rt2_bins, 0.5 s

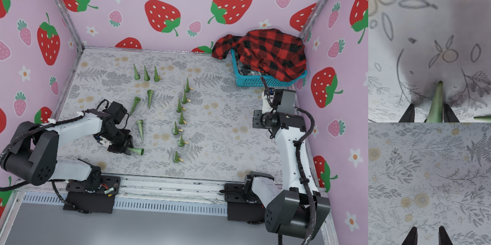R 259 -327 156, 56 0 -83, -1 -100 0, 22. L 149 193 14, -8 -32 -95, 98 -19 -2, 30. Camera -186 -38 876, 49 1 -87, 6 -100 2

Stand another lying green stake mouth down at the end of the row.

0 128 128 128 128 128 128 193 128 128 128 128 128 128 184
